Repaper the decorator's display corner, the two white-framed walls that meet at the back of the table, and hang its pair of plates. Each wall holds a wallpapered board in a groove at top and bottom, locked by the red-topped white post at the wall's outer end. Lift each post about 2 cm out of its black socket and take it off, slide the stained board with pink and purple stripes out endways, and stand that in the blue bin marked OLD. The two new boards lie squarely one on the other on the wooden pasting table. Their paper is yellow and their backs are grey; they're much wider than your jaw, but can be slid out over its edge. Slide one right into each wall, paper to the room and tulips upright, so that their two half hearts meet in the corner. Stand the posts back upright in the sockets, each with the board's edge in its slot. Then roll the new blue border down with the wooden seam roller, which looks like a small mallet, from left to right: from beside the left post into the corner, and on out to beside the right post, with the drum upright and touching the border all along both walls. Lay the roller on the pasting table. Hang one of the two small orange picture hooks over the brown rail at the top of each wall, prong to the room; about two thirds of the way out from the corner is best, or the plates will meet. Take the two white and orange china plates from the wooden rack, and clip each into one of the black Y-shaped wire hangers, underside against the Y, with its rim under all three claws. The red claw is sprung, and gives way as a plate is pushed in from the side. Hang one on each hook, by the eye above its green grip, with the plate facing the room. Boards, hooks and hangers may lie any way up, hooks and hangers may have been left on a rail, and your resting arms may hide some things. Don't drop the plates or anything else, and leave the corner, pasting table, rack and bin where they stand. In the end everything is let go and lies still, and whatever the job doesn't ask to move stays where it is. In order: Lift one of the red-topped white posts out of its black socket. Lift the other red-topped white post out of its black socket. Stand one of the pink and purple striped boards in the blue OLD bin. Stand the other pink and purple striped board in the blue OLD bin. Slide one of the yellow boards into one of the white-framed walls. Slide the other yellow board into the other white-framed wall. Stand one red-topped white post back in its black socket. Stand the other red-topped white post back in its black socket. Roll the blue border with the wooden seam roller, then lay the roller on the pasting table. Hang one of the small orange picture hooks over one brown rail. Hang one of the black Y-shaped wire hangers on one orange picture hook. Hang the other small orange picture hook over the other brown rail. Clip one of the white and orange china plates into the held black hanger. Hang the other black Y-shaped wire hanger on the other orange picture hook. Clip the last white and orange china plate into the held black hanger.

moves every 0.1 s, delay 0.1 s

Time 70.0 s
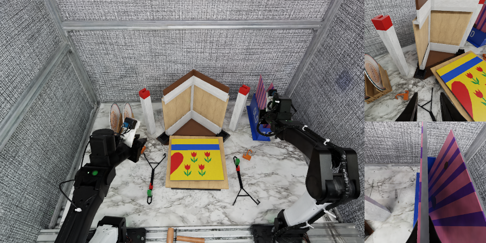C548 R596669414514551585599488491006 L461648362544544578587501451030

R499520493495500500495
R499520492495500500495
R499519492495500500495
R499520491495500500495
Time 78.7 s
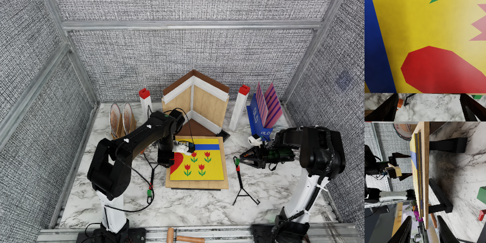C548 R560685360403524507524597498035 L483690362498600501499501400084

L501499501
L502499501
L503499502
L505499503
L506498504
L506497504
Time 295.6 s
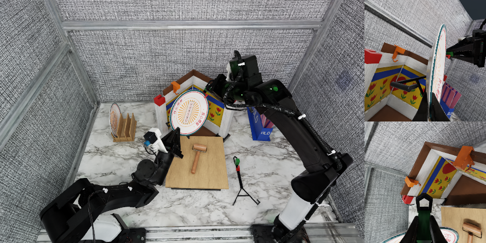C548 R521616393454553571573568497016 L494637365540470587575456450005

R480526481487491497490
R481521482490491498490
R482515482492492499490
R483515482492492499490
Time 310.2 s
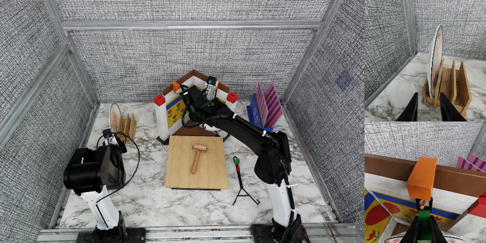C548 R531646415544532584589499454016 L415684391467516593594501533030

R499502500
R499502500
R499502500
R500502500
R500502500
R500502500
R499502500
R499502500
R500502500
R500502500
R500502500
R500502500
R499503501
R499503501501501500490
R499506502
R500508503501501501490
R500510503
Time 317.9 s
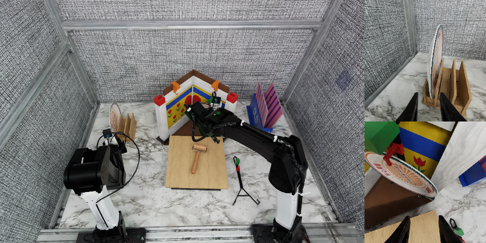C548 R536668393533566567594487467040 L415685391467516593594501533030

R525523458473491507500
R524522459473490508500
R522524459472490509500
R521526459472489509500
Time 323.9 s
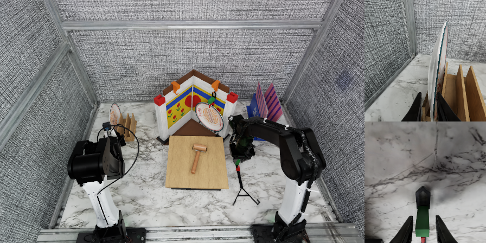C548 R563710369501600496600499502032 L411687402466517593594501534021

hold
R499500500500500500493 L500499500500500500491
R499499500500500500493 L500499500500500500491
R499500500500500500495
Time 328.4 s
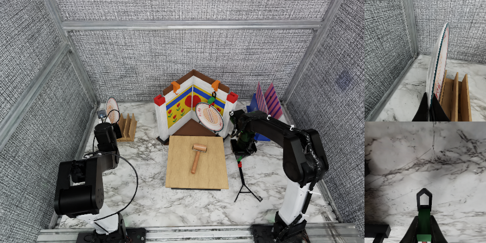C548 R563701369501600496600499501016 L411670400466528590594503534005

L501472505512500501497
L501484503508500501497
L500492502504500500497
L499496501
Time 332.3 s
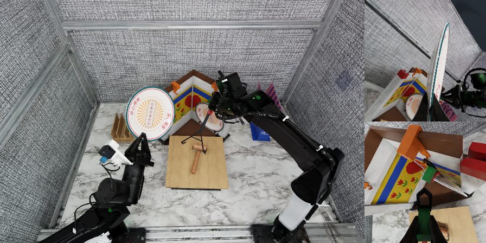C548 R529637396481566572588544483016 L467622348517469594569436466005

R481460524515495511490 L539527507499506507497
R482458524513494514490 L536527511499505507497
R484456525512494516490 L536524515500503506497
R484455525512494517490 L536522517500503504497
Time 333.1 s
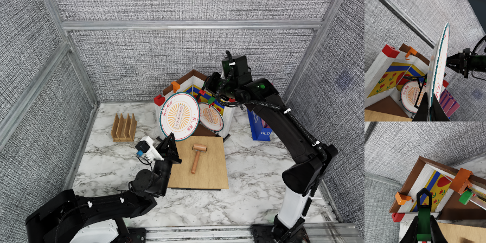C548 R521620405462551578578562497016 L488636357524474594571439465005

R499474501507499506490 L511515505497500507497
R499480498506500504490 L506511502498500507497
R500480498506500503490 L505511502498500507497
R501484497505500502490 L506513501498501507497
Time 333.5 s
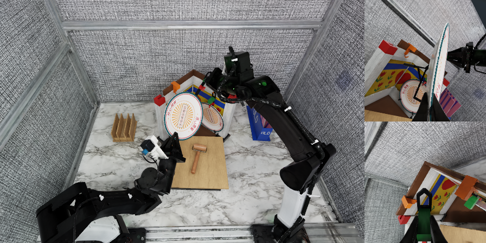C548 R521617407459548578575566498016 L491637359523475594571439466005

R501487496505500502490 L506514501498501508497
R500486491505499501490 L507514502497501508497
R500485487505499501490 L507515502497501508497
R497481482505498501490 L507515502497501508497
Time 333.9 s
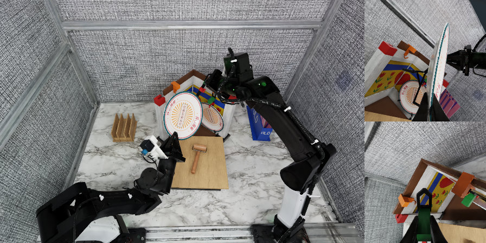C548 R522619406460550577576565497016 L491637359523474594571439466005

R495478480506497501490 L506514502497501508497
R497478484507498502490 L505511501498501506497
R498478488508499502490 L504507500499501504497
R498479490508500503490 L503504499
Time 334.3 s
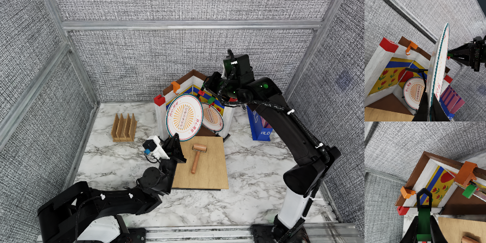C548 R520618401458551575576564498016 L492640360524478594575442467005

R497477491509500503490 L502502499
R497476493509500504490
R498477494508500504490
R499480495508500503490
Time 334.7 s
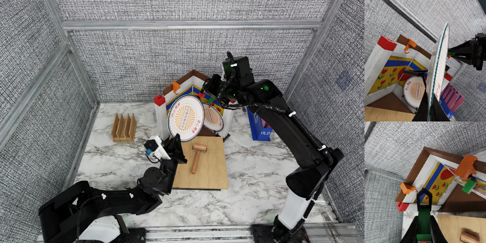C548 R520618399458552574577564499016 L493640360526478594575443466005

R498482494507500503490 L498501500
R498482495507500503490 L498501500
R499479496507500504490 L498501500
R500479497508500504490 L498501500
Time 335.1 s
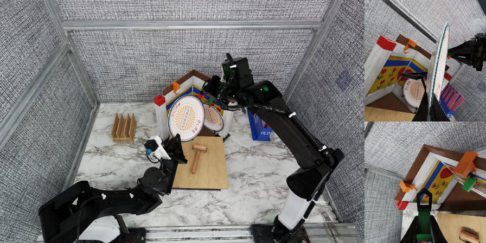C548 R519619398458553574577563499016 L493640360526478594575443466005

R500479497508500504490 L498501500
R500478497508500504490 L498500500
R499477498508500504490 L498500500
R499477499508500504490
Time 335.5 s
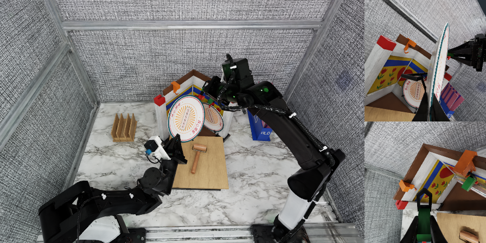C548 R520619397458552574577563499016 L493640360526478594575443466005

R499482500506500503490 L498501501
R499489500504500502490 L499503501
R499495501 L499504501
R499497501 L500504501
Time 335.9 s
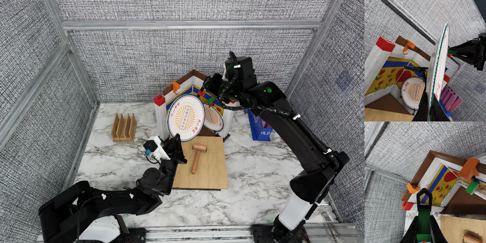C548 R519614397457547577576565503016 L493639359526476594574442465005

L500504501
L500504501
L500504501
L499504501
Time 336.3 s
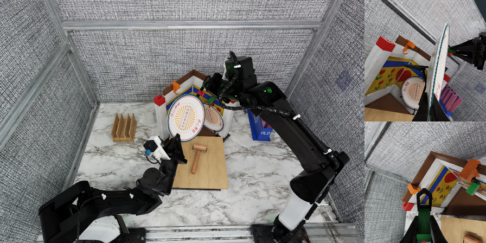C548 R519614397457547577576565503016 L493640359526477594574442465005

L500503501
L499503501
L500503501
L500503501
L500502501
L500502501
L500502501
L500502501
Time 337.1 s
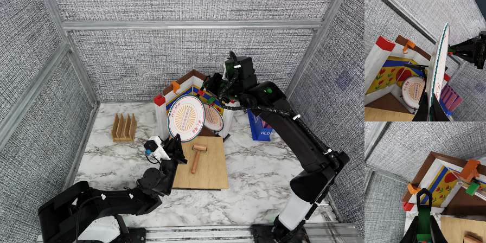C548 R519614397457546577576565503016 L493640359527477594574442465005

L500502501
L500502501
R499500500 L500502501
R499500499
R497502497
R495503494
R494506492499500499490
R493508489
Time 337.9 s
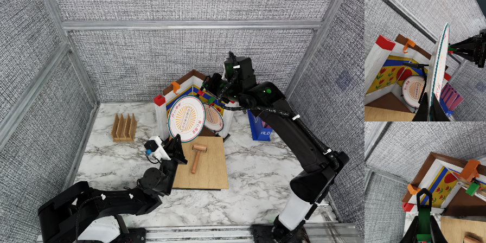C548 R519614397458546578576565503016 L494640359527478594575443465005

R494512485496499498490
R495517482494498497490 L499497500
R494521482491497496490 L499496499
R493525482489495495490 L499495499501500497497
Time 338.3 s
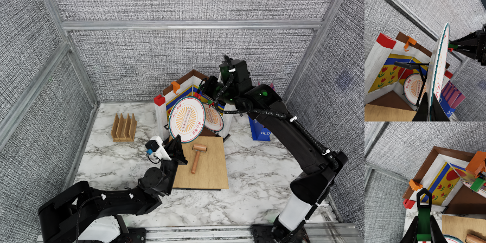C548 R516615394457547577576564504016 L494642360527480594576444466005

R492529480487494494490 L499495499501500497497
R492530480487494494490 L498495499501500497497
R492531481487494493490 L498495499501500497497
R490534479485493493490 L499496499
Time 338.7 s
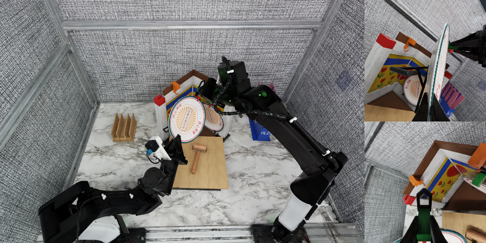C548 R514616392456549576577564503016 L494641360527479594575444466005

R488536478485493492490 L499497499
R487539477484492492490 L499498500
R488540477484492492490
R489536477486492493490
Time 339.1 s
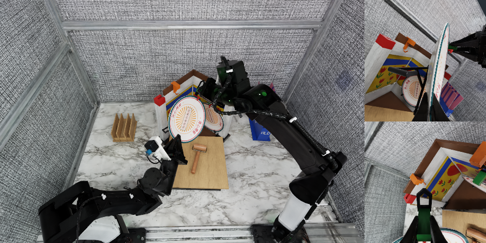C548 R514616392456549575577564503016 L494641359527478594574443465005

R491531477488493494490
R491531477488493494490
R491531477488493494490
R492531478488493494490
R492531478488493493490
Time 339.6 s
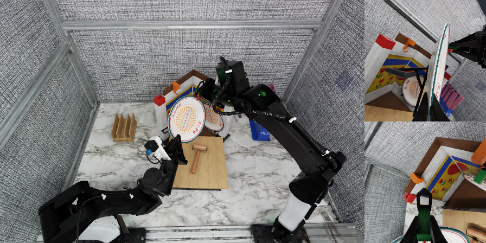C548 R513616391456550575577564503016 L494641359527478594574443465005

R494529480489493494490
R497525483490494494490
R497524483490494494490 L499498500
R497523483490494494490 L499498500
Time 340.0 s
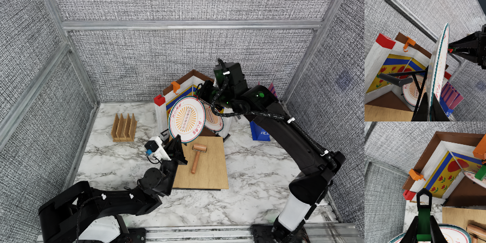C548 R512618390456551573577563503016 L494641359527479594574443465005

R497523483490494494490 L499498500
R499517486492495498490 L499498500
R500511489494496501490 L499498500
R503507494496497504490 L499498500
R506502498498498507490 L499497501
R510499501500500508490 L499496500
R514497504501501509490 L499496500
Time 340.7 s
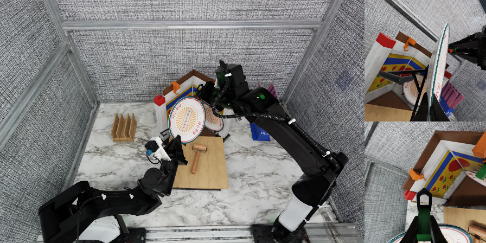C548 R513619390453550573575566503016 L494642359527479594575443466005

R519496507501503506490 L499496500
R523495510501504504490 L498495500
R523498514500504498490 L498495500
R522502517499504494490 L498495500
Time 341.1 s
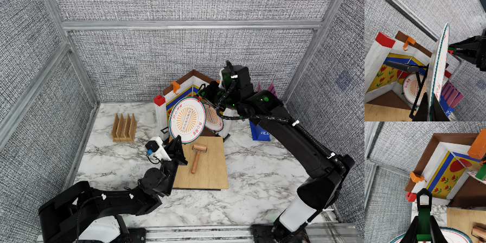C548 R515618391451546574570571502016 L494642359528479594575444465005

R522499518500503492490 L498495500
R521498520500503491490 L497496501
R523494521502504492490 L498500501
R525489522504506493490 L499503501
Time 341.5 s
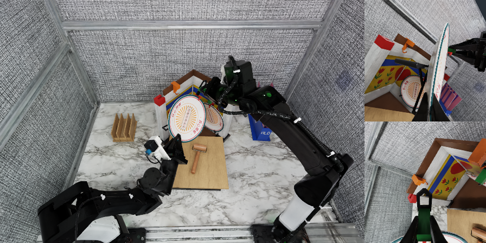C548 R516616392450547573571571503016 L494640359527477594573442465005

R522492518504506493490 L499505501
R521496516505506494490 L500507501499499503497
R519500515504506494490 L500509501498499504497
R519501514504506494490 L500509501498499504497
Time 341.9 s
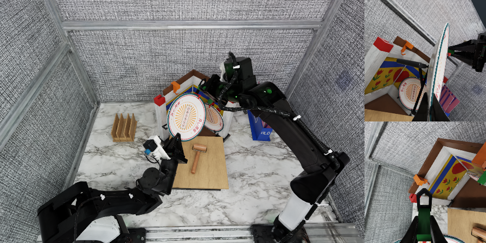C548 R515614393449548572571570504016 L494638359527476593572441464005

R518503512504506493490 L500509501498499504497
R517505511503505493490 L500509501498499504497
R517505511503505493490 L500509501499499504497
R517503511504505494490 L499507501499500503497
R517502511504505494490 L500505501
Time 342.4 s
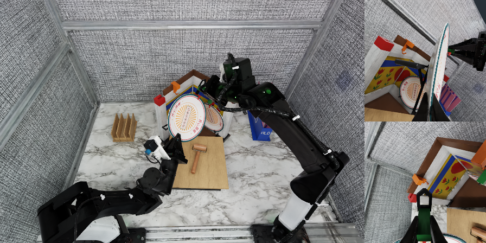C548 R515615393449548571572570503016 L494639359527477593573442464005

R518500511504505494490 L500504501
R519497511505506495490
R519496511505506495490
R518496510505505495490
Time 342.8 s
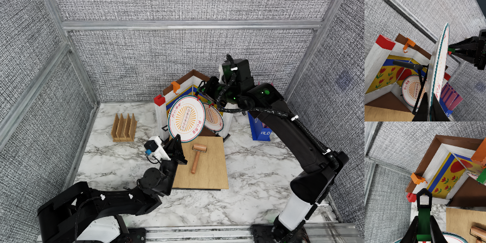C548 R515616393450549571572569503016 L494640359527478594574443465005

R518496510504505495490
R518496510504505495490
R513495507503505498490 L502497499
R503495501 L505496498
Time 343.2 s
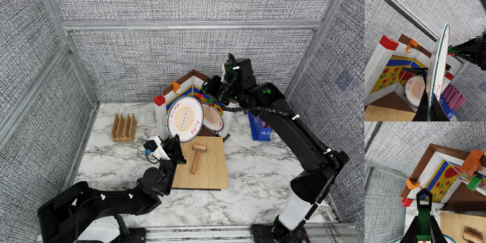C548 R519617396455549575576565503016 L492642360525479595576444467005

R497495497 L506495497501503498497
R495496496500499503490 L506494497502503498497
R495496496499498503490 L505494497502503498497
R495497497499499503490 L505495497501503498497
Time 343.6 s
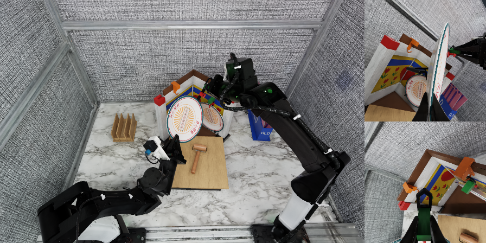C548 R521616397458549576577564502016 L492642360525479595576444468005

R496498498499499503490 L505496498
R496499499 L504496498
R497499499 L503496499
R497499499 L502496499
R497499499 L502496499
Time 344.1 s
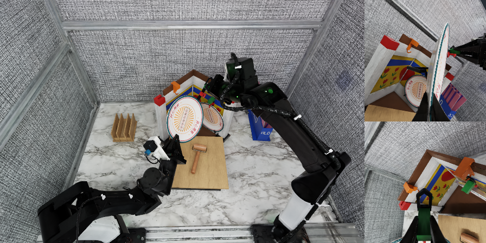C548 R521616397458549576577564502016 L492642360525479595576443468005

R497499499 L502496500
R497499499 L502496500
R497499499 L502496500
R498499500 L501497499
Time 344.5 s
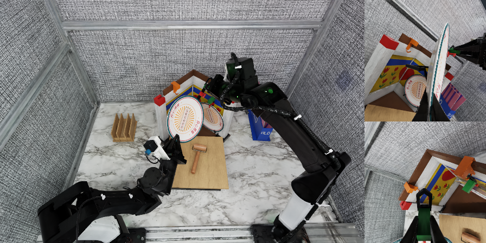C548 R521616397457549576576565501016 L493641360525479594575443467005

L500497499
L500497499
L500497499
L500497499
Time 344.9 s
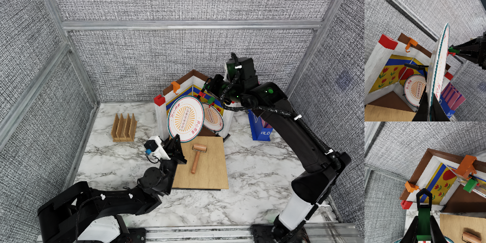C548 R520616396456548576575566501016 L493641360526479594575443467005

L499498499
L499498500
R498504500499500499490 L500498500
R496508500498499498490 L500498500
R492517499495498498490 L500498499
R489526499492497497490 L499498500
R487530497491496496490
